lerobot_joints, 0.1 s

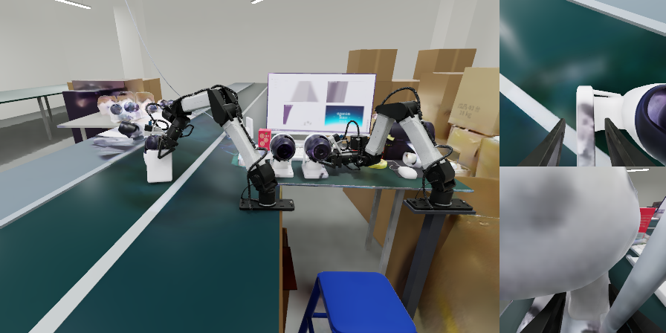R joints 32 130 51 70 -57 -6, 316 54 63, 2 100 -8, 100 -2 -1, 57. L joints 54 128 114 -58 -36 -54, 216 771 116, -32 55 -77, 90 43 -7, 54. Camera -857 344 489, 93 3 -37, 3 -100 0
{"right_j1.pos": 31.9, "right_j2.pos": 130.4, "right_j3.pos": 51.3, "right_j4.pos": 70.4, "right_j5.pos": -56.7, "right_j6.pos": -6.4, "right_grip.pos": 60, "left_j1.pos": 53.7, "left_j2.pos": 128.0, "left_j3.pos": 114.2, "left_j4.pos": -58.3, "left_j5.pos": -35.7, "left_j6.pos": -54.3, "left_grip.pos": 57}

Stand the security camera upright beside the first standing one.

{"right_j1.pos": 31.4, "right_j2.pos": 130.0, "right_j3.pos": 51.6, "right_j4.pos": 71.6, "right_j5.pos": -56.8, "right_j6.pos": -5.8, "right_grip.pos": 17, "left_j1.pos": 53.6, "left_j2.pos": 127.9, "left_j3.pos": 114.0, "left_j4.pos": -58.3, "left_j5.pos": -35.7, "left_j6.pos": -54.4, "left_grip.pos": 57}
